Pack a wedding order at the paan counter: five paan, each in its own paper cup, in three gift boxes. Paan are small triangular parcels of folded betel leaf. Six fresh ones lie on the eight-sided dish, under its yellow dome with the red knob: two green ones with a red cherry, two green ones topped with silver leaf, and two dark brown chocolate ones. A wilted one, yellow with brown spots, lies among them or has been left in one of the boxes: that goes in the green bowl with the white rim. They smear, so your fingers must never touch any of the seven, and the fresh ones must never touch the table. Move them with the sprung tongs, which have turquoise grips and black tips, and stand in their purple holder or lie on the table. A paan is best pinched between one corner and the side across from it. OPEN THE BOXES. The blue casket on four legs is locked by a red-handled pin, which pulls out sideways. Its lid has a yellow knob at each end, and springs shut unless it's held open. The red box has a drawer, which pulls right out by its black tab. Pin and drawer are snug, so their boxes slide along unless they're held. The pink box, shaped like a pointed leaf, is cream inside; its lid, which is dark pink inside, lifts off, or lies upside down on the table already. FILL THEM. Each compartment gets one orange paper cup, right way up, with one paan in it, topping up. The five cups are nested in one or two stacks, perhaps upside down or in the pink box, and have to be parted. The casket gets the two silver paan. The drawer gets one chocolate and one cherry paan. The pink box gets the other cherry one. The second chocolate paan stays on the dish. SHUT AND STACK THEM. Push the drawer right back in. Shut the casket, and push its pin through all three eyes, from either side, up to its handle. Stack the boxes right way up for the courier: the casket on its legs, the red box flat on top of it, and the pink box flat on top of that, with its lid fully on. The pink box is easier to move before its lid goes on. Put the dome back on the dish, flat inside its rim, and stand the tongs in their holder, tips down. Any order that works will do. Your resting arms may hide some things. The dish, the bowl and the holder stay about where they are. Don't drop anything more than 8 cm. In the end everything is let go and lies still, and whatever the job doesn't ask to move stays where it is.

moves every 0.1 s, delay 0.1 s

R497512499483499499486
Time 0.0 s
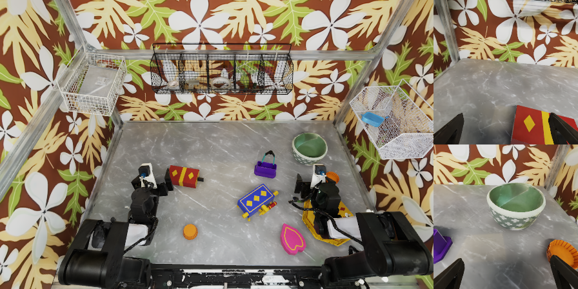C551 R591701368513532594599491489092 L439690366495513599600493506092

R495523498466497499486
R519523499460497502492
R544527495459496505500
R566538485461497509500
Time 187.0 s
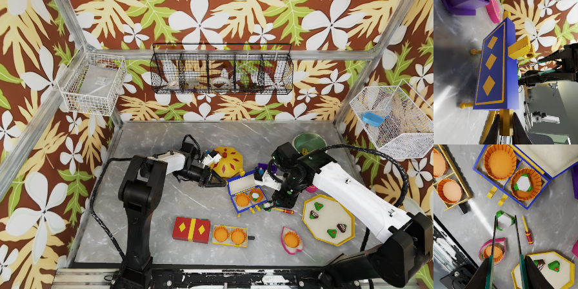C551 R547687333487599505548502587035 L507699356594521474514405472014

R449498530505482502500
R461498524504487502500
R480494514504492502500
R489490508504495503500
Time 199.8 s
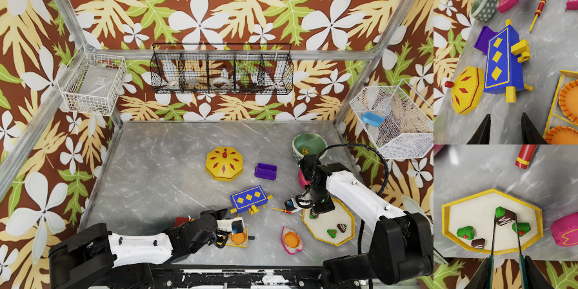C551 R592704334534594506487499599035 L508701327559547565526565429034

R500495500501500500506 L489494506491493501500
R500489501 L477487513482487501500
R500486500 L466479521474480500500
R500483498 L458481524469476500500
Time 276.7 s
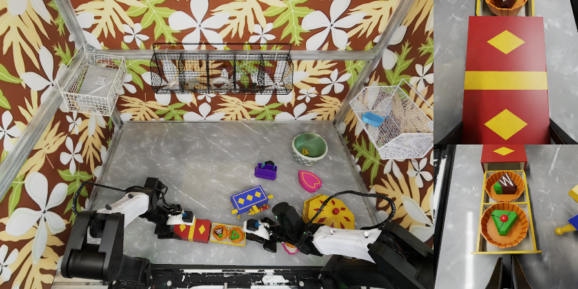C551 R524718312425565513514497599007 L467719320557582492487499401073

R493504501
R493505501
R492505502499502500493
R491504502
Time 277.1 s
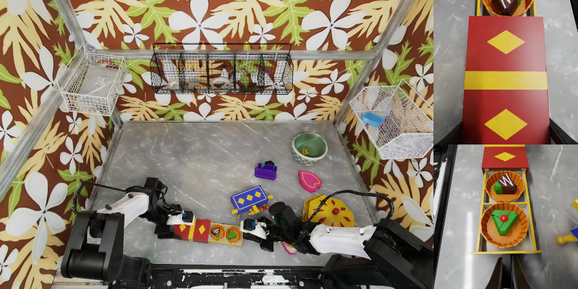C551 R522718313425565512514497599007 L467719320557582492487499401073

R491505501499501500493
R491506501
R494504501
R497504500
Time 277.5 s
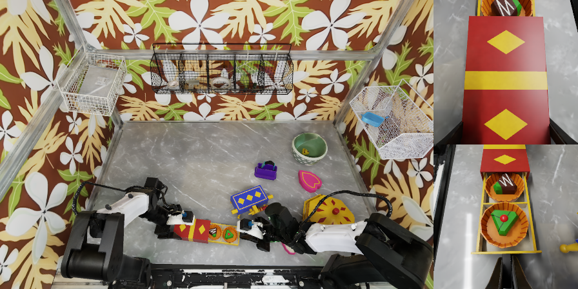C551 R519719313425565513514497599007 L467719320557582492487499401073

R499503500
R500504500
R500504499
R500504499
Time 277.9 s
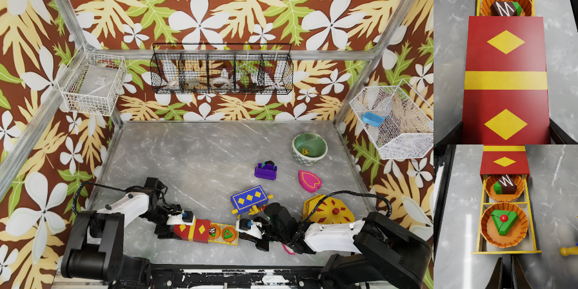C551 R518719313424564513514497599007 L467719320557582492487499401073

R500504499
R500502500
hold
hold
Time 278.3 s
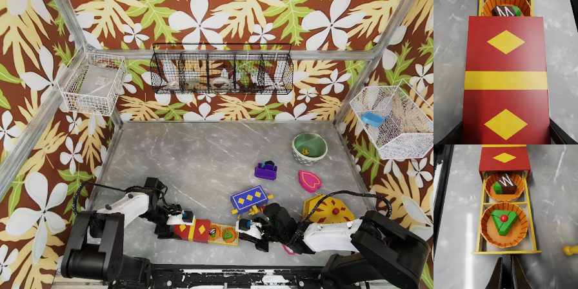C551 R518720313425565513515498599007 L467719320557582492487499401073

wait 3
R496500501500500499507
R492500502500501500500
R486500503
R484502503
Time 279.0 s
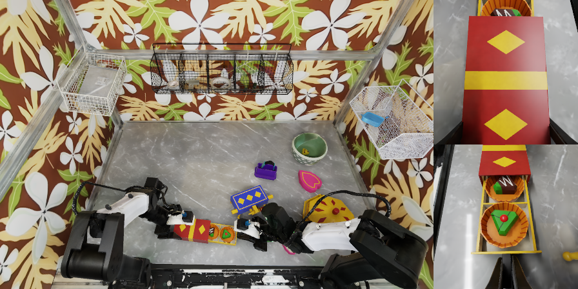C551 R516720313425565513514498599007 L467719320557582492487499401073

R478501505
R474500505500502500500
R472500505
R473500505
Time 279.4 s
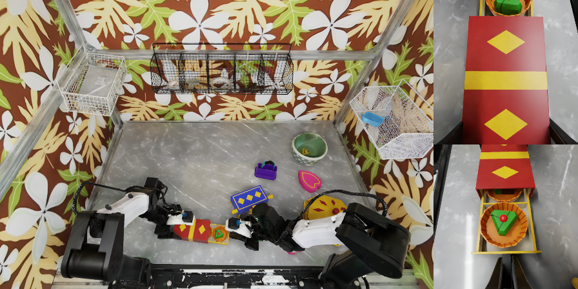C551 R509720314425565512514498599008 L467719320557582492487499401073

R474501505499502499500
R473502505
R474502505
R477504504
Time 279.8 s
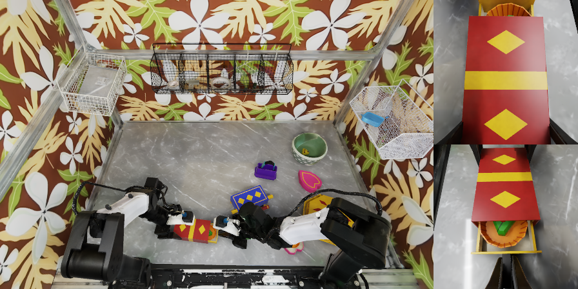C551 R499720316425565513515498599008 L467719320557582492487499401073

R484504503
R488504502
R490504502499501499500
R489503502
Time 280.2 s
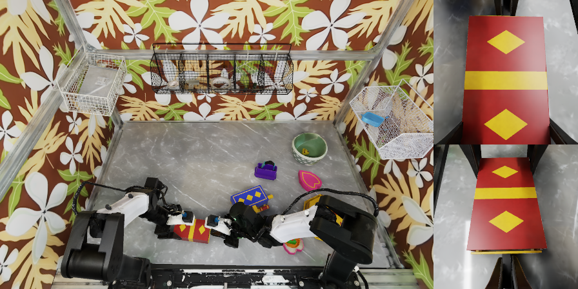C551 R492720316425565513515498599008 L467719320557582492487499401073

R493502502
R493502502
R493502502
R493502502
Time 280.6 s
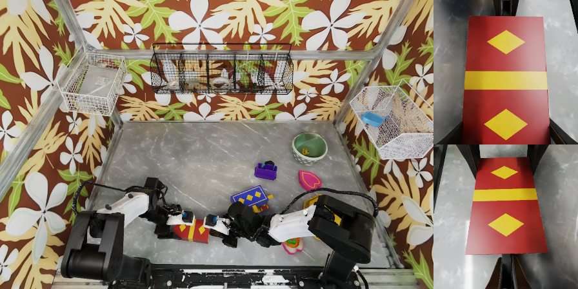C551 R492720316426566512515498599007 L467719320557582492487499401073

R493502502
R493502502
R494502502
R493502502
R493501502
R493501502
R493502502
R494502502
R493501502
R494502502
R493501502
R493501502500500500522
R494501502500500500522
R497503501500500500513
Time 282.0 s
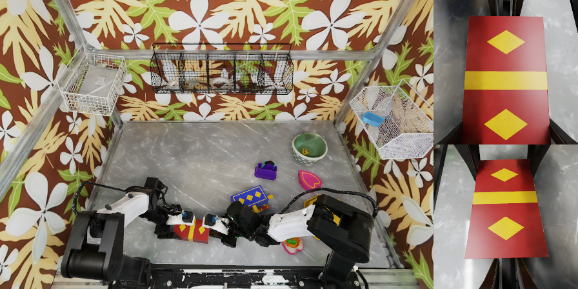C551 R491721317426566512515499599022 L467719320556582492487499401073

R497500500
R505496501
R511492502500500501500
R514488500 L500500499
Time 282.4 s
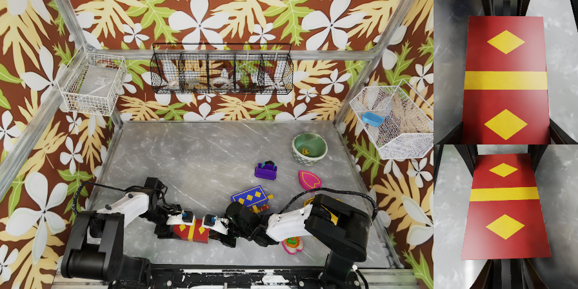C551 R491722317427567512515499599028 L467719320556582492487499401073

R517485496500499500500
R522484494 L500496499
R527488491498499496500 L500491500501500500490
R532491491496500495500 L500487498
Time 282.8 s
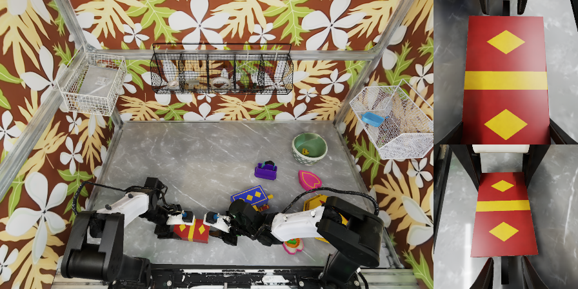C551 R492714317424563514516497599028 L467719320556582492487499401073

R536495490495500493500 L500483497499500500490
R548497490490508487500 L500477497498499499490
R558498489485516481500 L501471499498498499490
R576501486480525474540 L511462510500495499490
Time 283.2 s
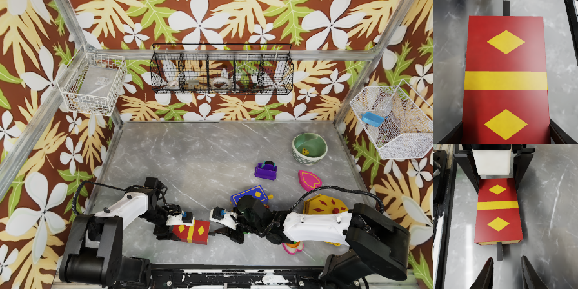C551 R498706317425564516519499598028 L466717319555583490488497401073

R590506487475532469540 L520456517501492499490
R601512486472538465540 L530452527503489498490
R608516484471540463522 L534451533504485497490
R613521479470541461512 L543452539503481496490
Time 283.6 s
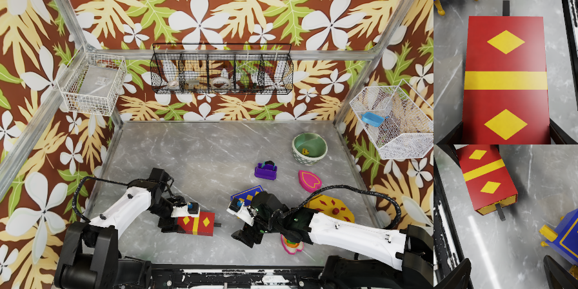C551 R517700316443579522547510588083 L472708324554584494493498400073

R616523476469541461500 L552452544502477496490
R615525473470539462500 L559457550502474495490
R613526470470538463500 L562462556502472495490
R590524472476529470500 L563475558502470495490
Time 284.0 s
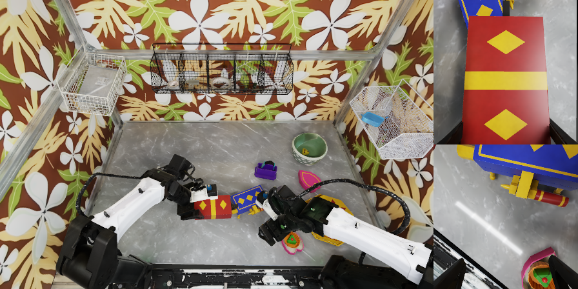C551 R546704315477596516582510557089 L488697333553584502510497401073

R567521475481520478500 L564482559503470494490
R543517476486510485500 L551490548504477494490
R530514476488505489500 L538493538505483495490
R523510477490502491500 L523487529507489494490
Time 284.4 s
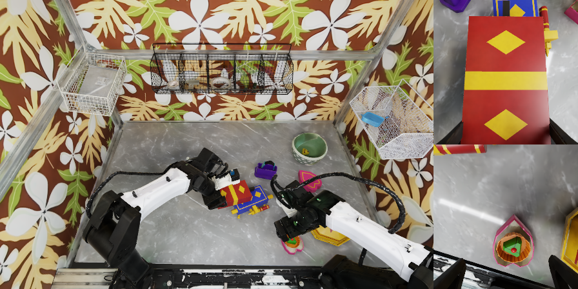C551 R561708314495600507593502537089 L505700344550586510532493405073

R520509478491501492500 L514482525508493494490
R519509479491501492500 L510481519508496495490
R519509479492501492500 L509481518508498495490
R517507481492501493500 L509481517508499495490
